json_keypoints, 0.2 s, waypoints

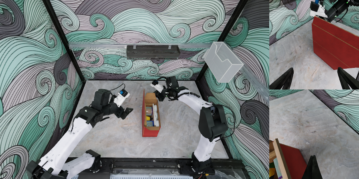R 438 -69 173, 40 64 -66, 84 -54 -1, 0. L 269 123 283, 56 -60 -56, -73 -68 0, 90. Camera -122 68 884, 65 1 -76, 1 -100 0
{"right": {"points": [389.9, -145.4, 252.2, 429.5, -63.4, 173.4, 446.4, -74.1, 173.3]}, "left": {"points": [201.7, 195.8, 350.1, 229.3, 85.9, 282.5, 309.6, 160.7, 282.8]}}

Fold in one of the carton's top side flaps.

{"right": {"points": [359.5, -145.4, 291.9, 400.1, -62.1, 215.0, 417.0, -72.7, 215.1]}, "left": {"points": [202.0, 195.3, 351.0, 229.2, 85.8, 282.4, 309.7, 160.8, 282.9]}}
